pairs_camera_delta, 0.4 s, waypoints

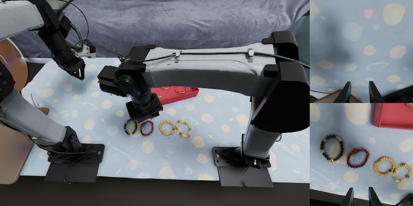R -28 54 478, 5 51 86, 93 -34 15, 25. L -319 -115 560, 0 52 85, 81 50 -31, 30. Camera 548, 0 -50 -87

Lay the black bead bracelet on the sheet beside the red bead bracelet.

R: position x=+3 y=-6 z=-12 rotation rx=+0.6 ry=-1.2 rz=+1.3 grip=+1 | L: position x=+0 y=+0 z=+0 rotation rx=+0.1 ry=+0.0 rz=+0.0 grip=+1
